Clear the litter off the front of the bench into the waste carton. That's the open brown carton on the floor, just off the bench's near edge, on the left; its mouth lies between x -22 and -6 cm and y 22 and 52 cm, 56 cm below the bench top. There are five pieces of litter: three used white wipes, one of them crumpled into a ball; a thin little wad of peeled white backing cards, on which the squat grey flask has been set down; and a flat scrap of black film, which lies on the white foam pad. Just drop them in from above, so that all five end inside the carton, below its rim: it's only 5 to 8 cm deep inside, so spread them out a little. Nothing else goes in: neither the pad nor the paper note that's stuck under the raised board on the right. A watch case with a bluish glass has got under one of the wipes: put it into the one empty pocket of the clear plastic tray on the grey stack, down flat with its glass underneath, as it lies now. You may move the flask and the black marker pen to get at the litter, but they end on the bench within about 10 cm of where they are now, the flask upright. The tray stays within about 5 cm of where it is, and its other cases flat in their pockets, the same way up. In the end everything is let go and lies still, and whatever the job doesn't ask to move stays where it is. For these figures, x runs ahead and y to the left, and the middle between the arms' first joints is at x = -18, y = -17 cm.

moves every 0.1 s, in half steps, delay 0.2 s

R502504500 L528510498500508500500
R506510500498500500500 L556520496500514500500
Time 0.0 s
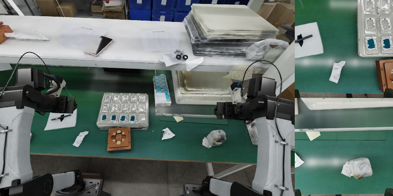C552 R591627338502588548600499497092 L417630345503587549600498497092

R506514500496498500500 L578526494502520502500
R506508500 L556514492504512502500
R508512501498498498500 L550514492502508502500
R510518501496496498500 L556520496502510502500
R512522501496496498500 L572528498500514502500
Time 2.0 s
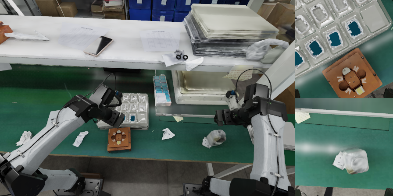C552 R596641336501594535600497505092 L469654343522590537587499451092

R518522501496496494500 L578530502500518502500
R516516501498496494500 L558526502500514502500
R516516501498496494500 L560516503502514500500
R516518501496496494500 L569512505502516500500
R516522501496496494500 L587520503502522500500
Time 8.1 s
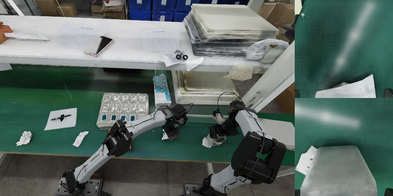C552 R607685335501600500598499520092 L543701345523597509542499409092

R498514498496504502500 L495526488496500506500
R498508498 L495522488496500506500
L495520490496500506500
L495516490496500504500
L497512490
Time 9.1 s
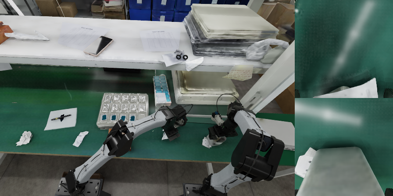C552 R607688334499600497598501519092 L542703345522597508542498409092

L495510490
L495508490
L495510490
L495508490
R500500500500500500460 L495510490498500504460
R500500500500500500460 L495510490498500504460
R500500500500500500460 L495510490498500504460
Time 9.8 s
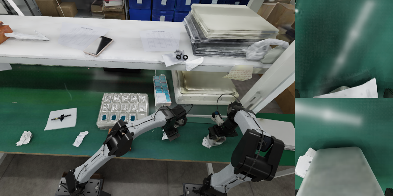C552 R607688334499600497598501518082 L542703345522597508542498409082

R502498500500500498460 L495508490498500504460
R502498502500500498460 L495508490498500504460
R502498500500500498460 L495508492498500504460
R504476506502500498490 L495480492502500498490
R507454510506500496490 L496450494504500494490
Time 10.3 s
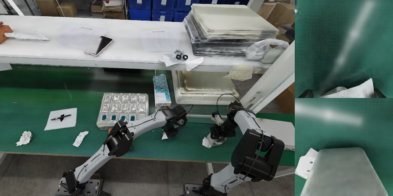C552 R607688335499600497598502518067 L542703345522597508542498409064

R518442503508500495490 L489424489505500492490
R530432502514498493490 L483392487509500487490
R540424495515498491490 L481374485511500483490
R530434502515494491490 L487398489509500485490
R536452495514492493490 L468420478505500492490
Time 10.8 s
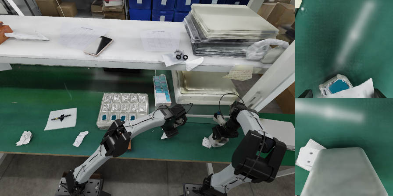C552 R608685332498600495599503515067 L541697344524596510542499409064

R543468485510492495490 L447442466
R550476472508492495490 L431444457502500502490
R535476479508490495490 L450442470
R525486482506488496490 L448440470504500500490
R519498483504490498490 L439448463
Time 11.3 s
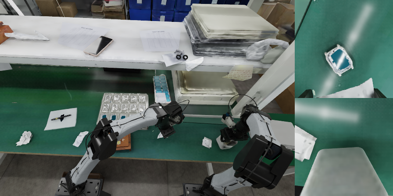C552 R617681327500600498599500513067 L534685340527595512542499409064

R525508480502492498490 L424452454500500506490
R521504488504492498490 L439456463
R512504495502492500490 L445456468
R504506500502492500490 L445464468502500504490
R502510502502492500490 L443468468
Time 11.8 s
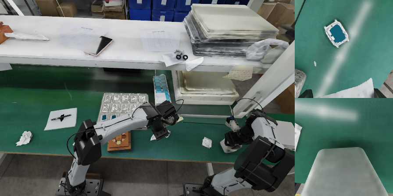C552 R621683323500600498599500514067 L524677333527596511541499409064

R500512502500494500490 L450466472
R500510500 L454470475502500504490
R500508500 L460476479
R500508500 L464482481
R502504502 L471486484
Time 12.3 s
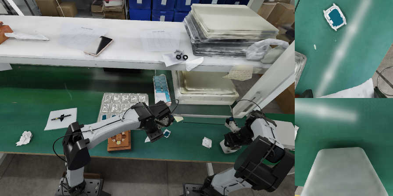C552 R621685323501600498599500516067 L517672329526596511541499409064

R502508502498496502490 L479492490
R502514502 L485498493502500504490
R502516502 L488504495
R500518500 L492508495500500506490
R500512500 L492508495
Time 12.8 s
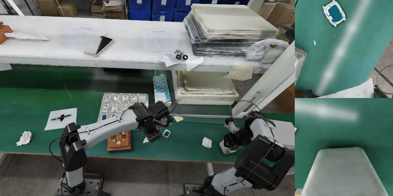C552 R621687323500600498599500516067 L515671328525596510541499409064

R500506500 L490506497
L490506497
L490506497
L492506499
L492506497
L490506499
L490506499
L490506499
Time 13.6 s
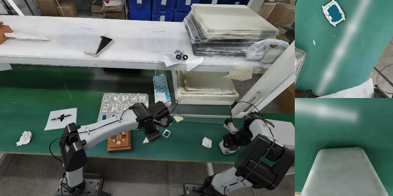C552 R621689323500600498599500516067 L515671327525596510541499409064

L492506497
L492506497
L492506499
L492506499
L492506499
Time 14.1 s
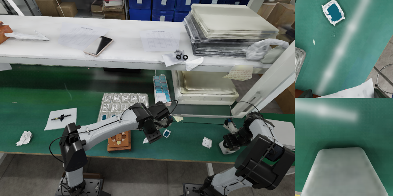C552 R621689323500600498599500517067 L515671327525596510541499409064

R500502502498500502525 L469498510502488502490
R500502500498500502525 L448490522504480500490
R500500502500500502521 L422488526502468498490
R502488504 L406476535506460494490
R502486506504502498500 L408476533506458494490
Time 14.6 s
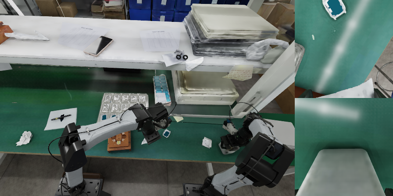C552 R621691322498600495598502518091 L512673327522597510543499410064

R505474508506504496500 L408482529504458496490
R505464512508504495500 L408490527502458498490
R507456514510504493500 L410492527502460498490
R509436515511504491500 L408490525504458498490
R509418515513504491500 L406490525504458498490
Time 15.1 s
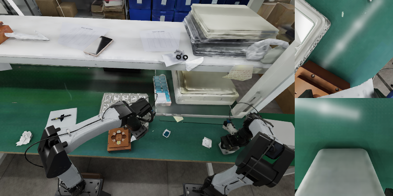C552 R621691322498600495598503519091 L495671333520597515563499423064

R511412517515504489500 L409492523504460498490
R511406519517504489500 L407494523502460500490
R509406515515504489500 L405494519502458500490
R507410514513504489500 L407496517502460500490
R503408512513502489500 L405496513502458500490
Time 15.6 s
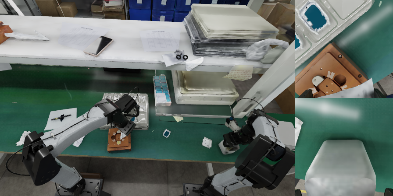C552 R621682322498600495598502519091 L480671338517597520580498440064

R501404512513500489500 L403496511500458502490
R499408512513498489500 L410498509500460502490
R493418517515492487500 L408498505500458502490
R483428517513486487500 L404500501500456500490
R481438515513484489500 L418498500502462500490
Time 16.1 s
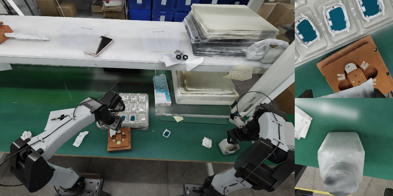C552 R622671323499600496598502519091 L464670342511597523592498461064

R477448516511480487500 L417498494502460502490
R477458512511478487500 L411500491500456502490
R479462510511482489500 L425502490500462502490
R476468504509480489500 L423502486502458502490
R472476502509478489500 L416502480500454500490
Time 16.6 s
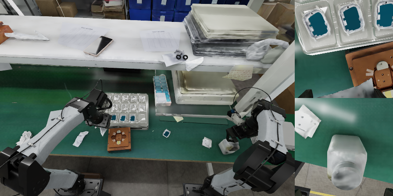C552 R618667325502600499595499530091 L448670344506597524599498485064

R476480502507482489500 L429500483500462502490
R476482502507480489500 L430500479500460502490
R474484504509478489500 L424504474500456502490
R470488506509474489500 L409504465500446502490
R468488506511472489500 L409504461500444502490
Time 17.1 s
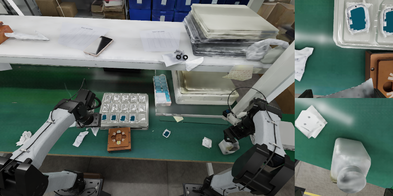C552 R615667326504600501591496542091 L436670342500597525600498509064

R468492506511470489500 L412504457500442502490
R468492504509470489500 L414506452500442502490
R468492504509470489500 L418506448500442502490
R468492506511472489500 L421506444500442502490
R468492506511472489500 L425506440500444502490
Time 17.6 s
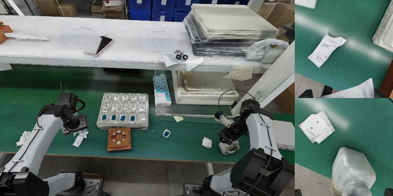C552 R611670328507600505581491558091 L419670337492597523591497542064

R468492504511472491500 L427506437498444502490
R468492506511470491500 L431506433498444502490
R468492506512470493500 L435508431498444502490
R466492507512470493500 L438510426498444502490
R464494507514470495500 L440510424498444502490
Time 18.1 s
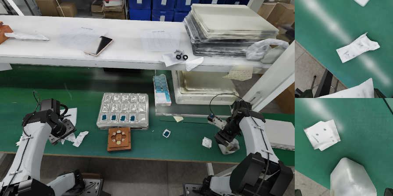C552 R606674329509599510569486571091 L405671328485597519570497571064

R465494509514470495500 L444510422498444500490
R463494509514470497500 L448510422496446500490
R465492509514472497500 L452510425496452500490
R466490507512474499500 L461510433496458500490
R468488506512478499500 L470510442496466500490
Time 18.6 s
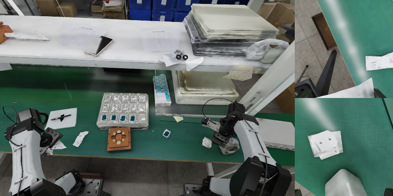C552 R602677331510598516554481582091 L392671315480597512540497592064

R474486506510486499500 L483508459496478500490
R482486501508492499500 L487508463496482500490
R490484501506498500500 L487508465496482500490
R492486501 L487510465496482500490
R494486500 L489510467496484500490
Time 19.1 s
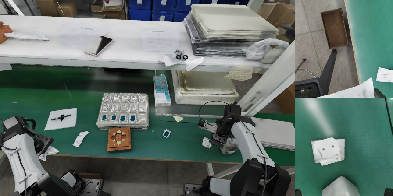C552 R599679332508598518545480587091 L385672308478597508522497598064

R496488500504502502500 L492510469496486498490
R496490498 L492510471496486498490
R496492498 L492510471496486498490
R496492498502502502500 L492510473496488498490
R496492498 L496508478496492500490
